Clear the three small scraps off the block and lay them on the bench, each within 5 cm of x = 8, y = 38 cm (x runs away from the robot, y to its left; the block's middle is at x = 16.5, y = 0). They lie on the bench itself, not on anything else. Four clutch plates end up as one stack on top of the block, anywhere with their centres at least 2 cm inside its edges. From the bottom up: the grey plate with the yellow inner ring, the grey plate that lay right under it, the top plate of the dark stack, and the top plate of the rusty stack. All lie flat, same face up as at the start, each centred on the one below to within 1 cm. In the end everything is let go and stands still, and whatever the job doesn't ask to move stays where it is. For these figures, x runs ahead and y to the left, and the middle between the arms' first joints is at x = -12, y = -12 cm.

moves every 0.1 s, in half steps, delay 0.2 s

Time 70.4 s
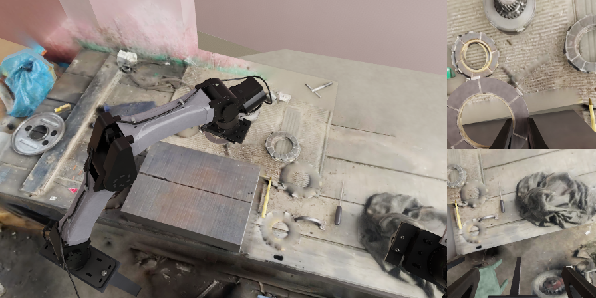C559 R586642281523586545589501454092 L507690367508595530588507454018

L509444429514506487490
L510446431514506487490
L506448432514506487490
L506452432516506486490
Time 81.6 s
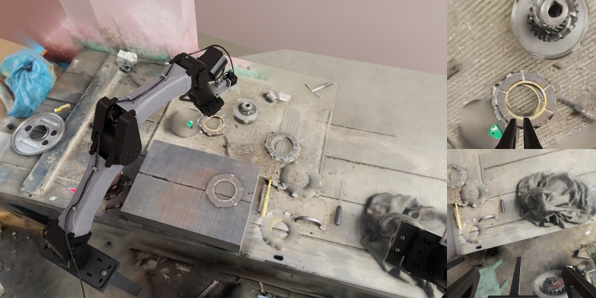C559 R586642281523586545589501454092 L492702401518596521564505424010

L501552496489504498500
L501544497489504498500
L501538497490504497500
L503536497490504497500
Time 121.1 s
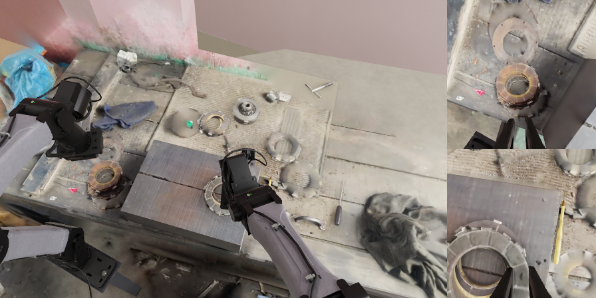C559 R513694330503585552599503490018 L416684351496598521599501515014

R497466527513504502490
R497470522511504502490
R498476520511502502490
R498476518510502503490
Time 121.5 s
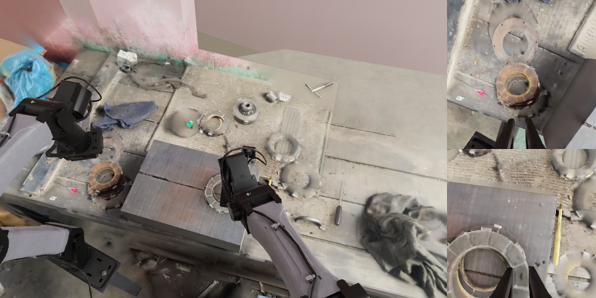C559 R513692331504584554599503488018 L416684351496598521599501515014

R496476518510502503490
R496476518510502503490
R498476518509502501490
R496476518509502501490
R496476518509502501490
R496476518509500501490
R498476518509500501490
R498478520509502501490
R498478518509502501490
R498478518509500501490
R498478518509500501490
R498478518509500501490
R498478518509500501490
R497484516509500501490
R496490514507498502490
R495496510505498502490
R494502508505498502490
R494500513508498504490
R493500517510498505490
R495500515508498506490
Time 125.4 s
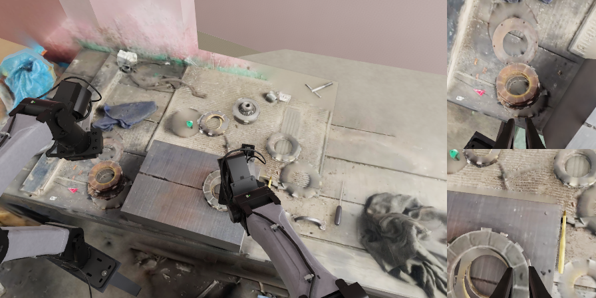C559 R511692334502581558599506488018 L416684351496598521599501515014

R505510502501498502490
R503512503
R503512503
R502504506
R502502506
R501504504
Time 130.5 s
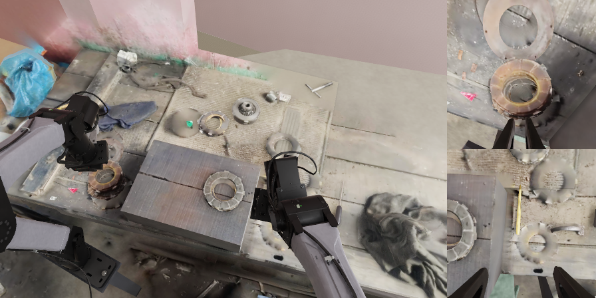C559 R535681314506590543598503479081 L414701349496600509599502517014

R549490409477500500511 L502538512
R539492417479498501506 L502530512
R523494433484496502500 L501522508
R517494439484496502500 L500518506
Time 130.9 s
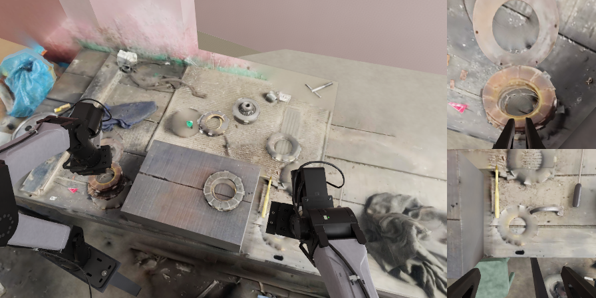C559 R544680304508594534597501476091 L414707350497599511599501517014

R512492445486496503500 L501514502
R514490449488498502500 L500512500
R513490451490498501500 L499512498
R508490455492498501500 L499512498
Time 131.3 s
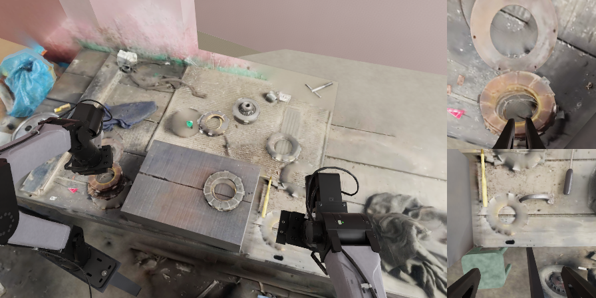C559 R548681299508595529597499475091 L415708351497599512599501517014

R503492461492496501500 L499512498
R501490461494496502500 L499512498
R504490463494498502500 L499512498
R505490460 L499512498
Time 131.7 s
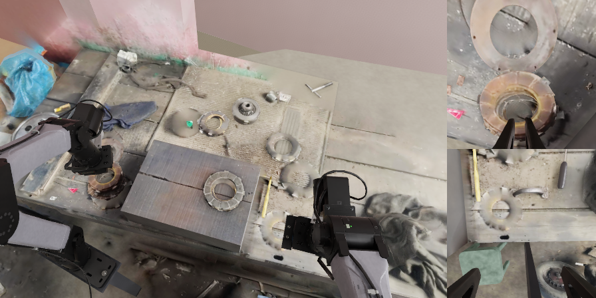C559 R550681296508596527597498475091 L415708351497599512599501517014

R504490463 L499510496
R499490466 L499506498
R495490472
R491490475
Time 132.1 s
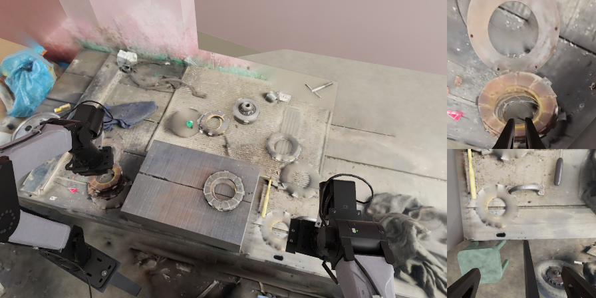C559 R552680294509596526597498475091 L414709351497599511599501516014

R491490475
R491490475
R491490475
R491490475
R493492479
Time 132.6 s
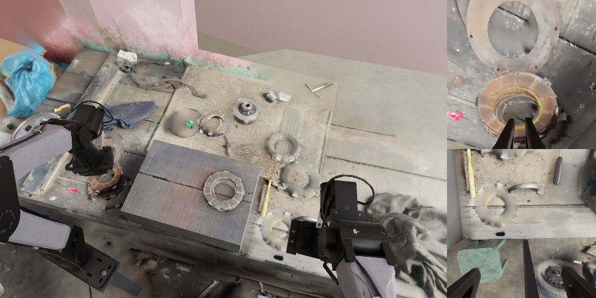C559 R552680294508596526597498475091 L414709351497599511599501516014

R495496487
R497500492
R497502497
hold
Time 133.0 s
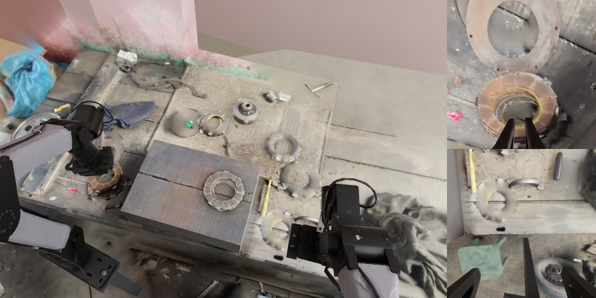C559 R552679291508596525597499476091 L414709351497599511599501516014

hold
L500508500
L500516500502500499500
L500520500
L501512502
L501510508506500500500
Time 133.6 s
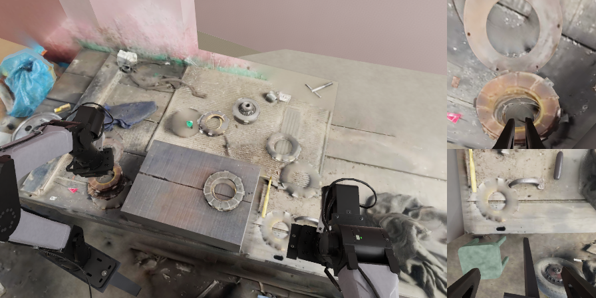C559 R552679291507596525597499476091 L414711350497599510599501516014

L501510508508500499500
L499512504506500500500
L500508506506500500500
L501504510508500499500
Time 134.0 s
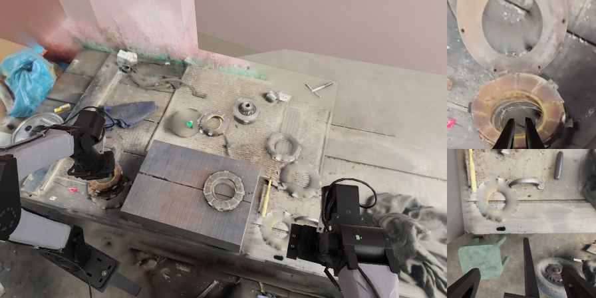C559 R552679291507596525597499476091 L414714350497599511599501515014

L501502510506500500500
L501500508
L501496508
L500496506
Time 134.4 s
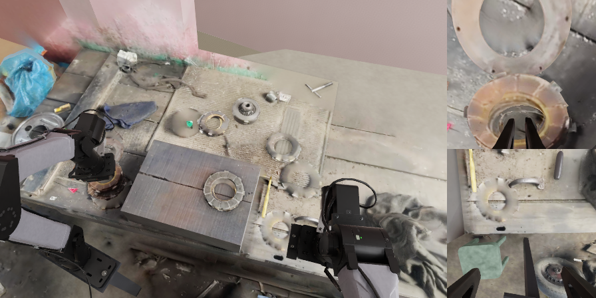C559 R552679291507596525597499476091 L414715350498599513599500515014

L499496504
L499496504
L499496504
L499498504
L499498504
L499496504
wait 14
L501498502502500499540
L501498502502500499540
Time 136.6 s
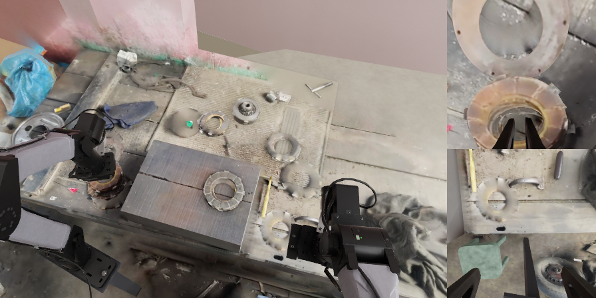C559 R552679291507596525597499476091 L414715350498599514599500515014

L501498502502500499534
L501500502500500500520
L499500503500500500520
L501500502500500500520
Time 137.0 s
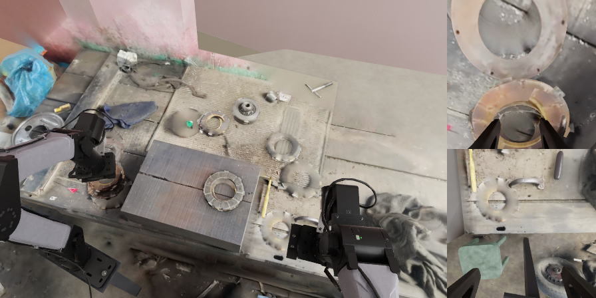C559 R552679291507596525597499476091 L415715350498599514599500515046

L501500502500500500520
L499500503501500502520
L499500503501500502520
L499500503500500500520
L501476502500500500520
L501454502500500500520
L505414502500506500520
L509384501500512500520
L519388489496526501520
L528408471492540503520
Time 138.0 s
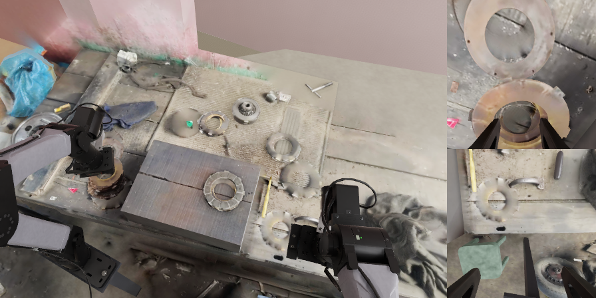C559 R552679291507596525597499476091 L415704354499598519599498514046

L541434458487550505520
L554444456487556505520
L567450462488558502520
L573454466492556501520
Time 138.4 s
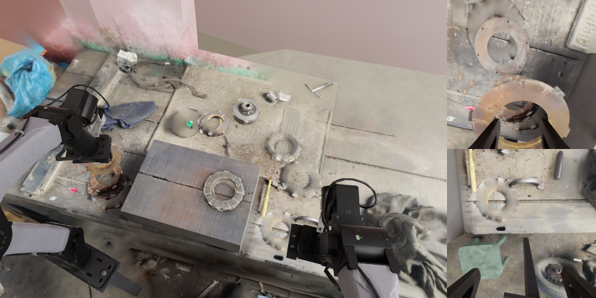C559 R552679291507596525597499476091 L420691352501598519600500493046

L575462467494556502520
L578468469494554502520
L578476469494554502519
L579482472494554502520
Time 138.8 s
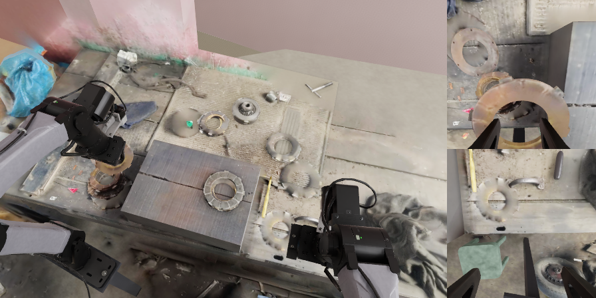C559 R552679291507596525597499476091 L431685348506598517593501465046

L579492472494554502520
L582496474494554502520
L583496475494554502520
L585496477496554501520
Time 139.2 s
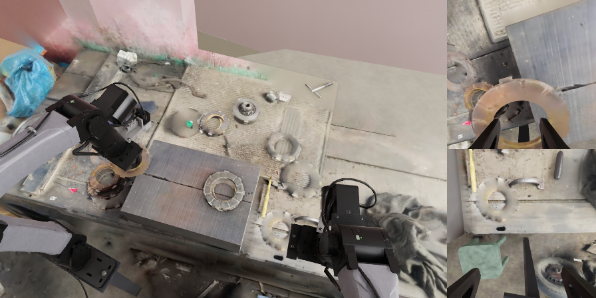C559 R552679291507596525597499476091 L443683345510598515580502440046

L585498477496554501520
L587500476496554501520
L588500478496554501519
L588500478498554501520
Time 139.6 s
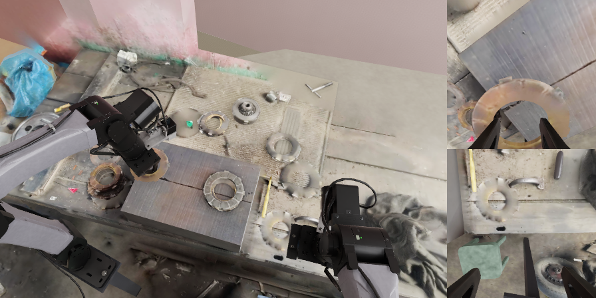C559 R552679291507596525597499476091 L455683342512599512560502420046

L587500476498556501520
L587500476498556501520
L589500475497556499520
L589502475496556499520
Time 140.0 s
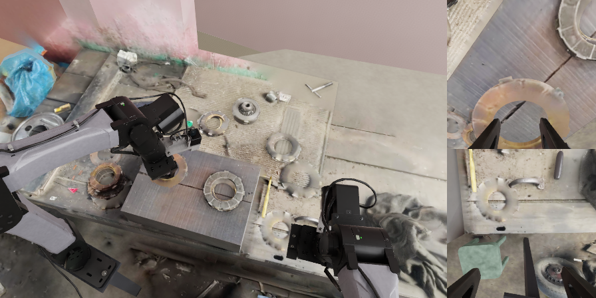C559 R552679291507596525597499476091 L467683339514599508537503407046

L588502473496556501520
L588504472496558501520
L586506468496558501519
L581510465494558502520
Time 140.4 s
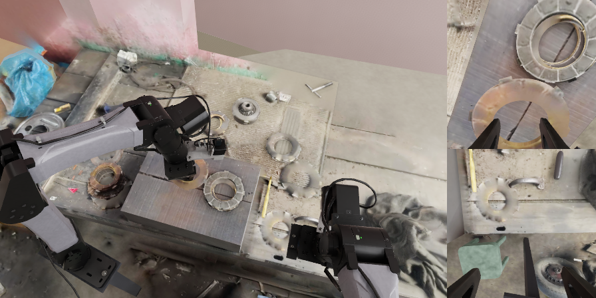C559 R552679291507596525597499476091 L481682338518598506510504401046

L553510471495542504519
L547512471493538505520
L543512472494536506519
L544512474493534505519
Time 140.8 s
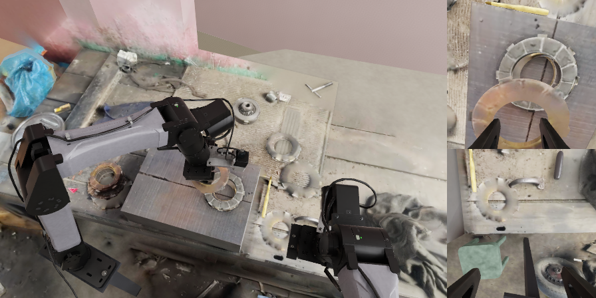C559 R552679291507596525597499476091 L491683336519598502488505401046

L538518470493528505520
L528520471492522507520
L527518474492518507520
L525518474493516505520
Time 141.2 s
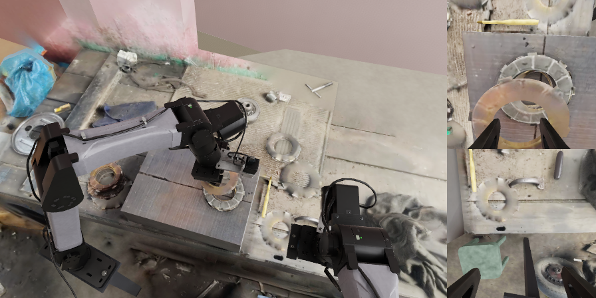C559 R552679291507596525597499476091 L497684335520598500475505403046

L517516475493512505519
L511520477493508505519
L510526480493506505519
L510530482493504505519
